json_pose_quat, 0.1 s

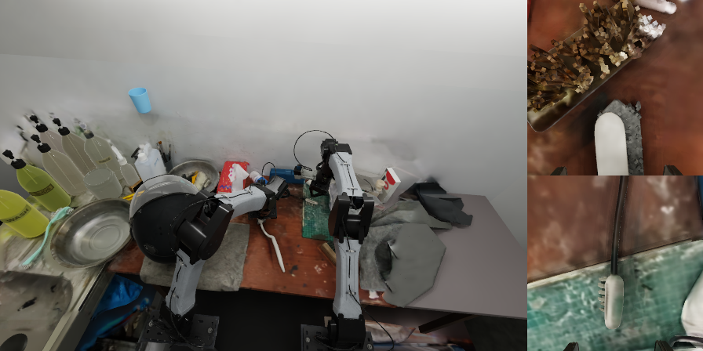R 507 -184 91, 10 16 -98, 96 -28 5, 47. L 407 30 44, 40 10 -91, 17 -98 -4, 61. Camera -119 0 837, 68 3 -73, 8 -100 3
{"right": {"position": [0.507, -0.184, 0.091], "rotation": [0.034, -0.795, -0.599, -0.088], "gripper": 0.047}, "left": {"position": [0.407, 0.030, 0.044], "rotation": [0.037, -0.975, -0.079, -0.206], "gripper": 0.061}}

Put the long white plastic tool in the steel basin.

{"right": {"rotation": [0.035, -0.795, -0.599, -0.087], "gripper": 0.046}, "left": {"position": [0.410, 0.027, 0.032], "rotation": [0.023, -0.974, -0.095, -0.204], "gripper": 0.060}}
